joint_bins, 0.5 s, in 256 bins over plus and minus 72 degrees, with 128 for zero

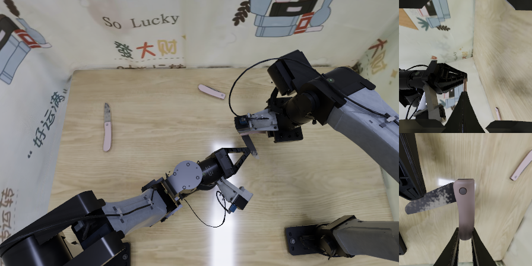R joints 22 93 75 -66 -5 -70, 284 -179 125, 7 13 -99, 100 3 7, 21. L joints -58 109 37 65 8 99, 229 -108 127, 39 -91 -12, 8 17 -98, 2. Camera 108 17 705, 30 -3 -95, -9 -100 0

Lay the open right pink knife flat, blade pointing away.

136 124 128 122 137 95 15 140 132 130 132 181 129 0
